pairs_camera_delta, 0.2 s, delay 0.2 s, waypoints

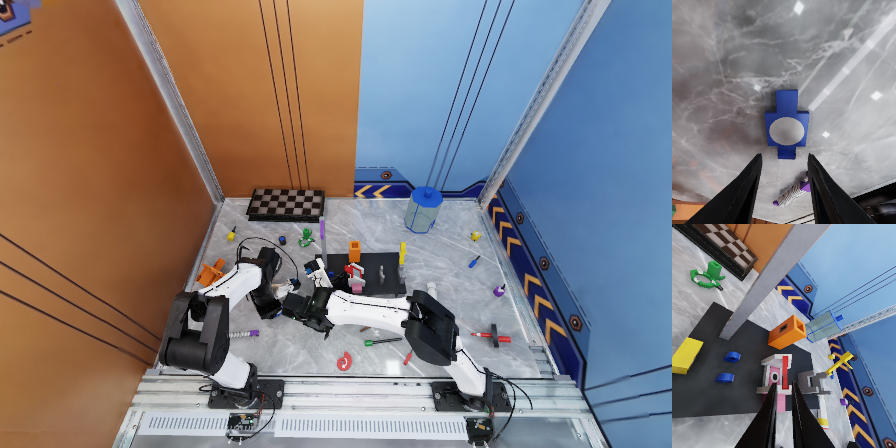R 19 160 843, 32 -44 84, 71 -47 -52, 14. L -217 276 898, -4 66 75, 55 64 -54, 47. Camera 897, -1 -64 -77

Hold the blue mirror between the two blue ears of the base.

R: position x=+0 y=+0 z=-1 rotation rx=+0.1 ry=+0.0 rz=+0.2 grip=-1 | L: position x=-2 y=+12 z=+8 rotation rx=-0.5 ry=-0.2 rz=-0.9 grip=+1
